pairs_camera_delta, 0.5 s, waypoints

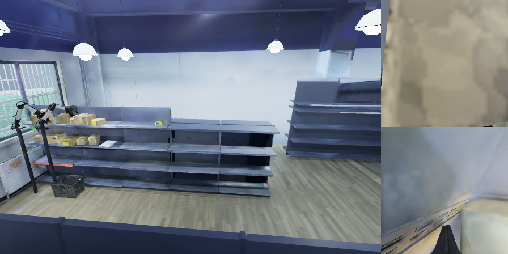R -2277 -197 3879, 16 55 82, 40 72 -57, 0. L -2609 -80 3620, 22 62 76, 96 -25 -8, 49. Camera 1066, 0 -95 -30

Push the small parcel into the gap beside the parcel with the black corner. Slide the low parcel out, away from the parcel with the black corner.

R: position x=+3 y=+15 z=-20 rotation rx=-0.2 ry=+0.6 rz=+0.6 | L: position x=+12 y=-24 z=+65 rotation rx=-0.5 ry=+1.8 rz=-0.5 grip=+1
